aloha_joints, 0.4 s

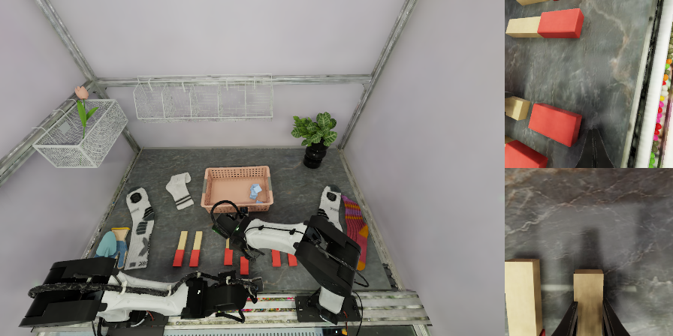R joints 58 104 61 -37 15 57, 221 -33 17, 31 1 -95, 0 -100 -1, 24. L joints -87 91 35 0 -23 3, 80 -32 18, 40 -49 -78, -91 -20 -35, 0. Camera -50 -63 790, 64 -1 -77, -2 -100 0
[-1.527, 1.593, 0.616, -0.006, -0.402, 0.061, 0.00, 1.017, 1.815, 1.069, -0.644, 0.267, 0.990, 0.25]

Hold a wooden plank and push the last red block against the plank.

[-1.527, 1.594, 0.615, -0.004, -0.402, 0.061, 0.00, 1.006, 1.829, 1.091, -0.650, 0.268, 0.978, 0.00]
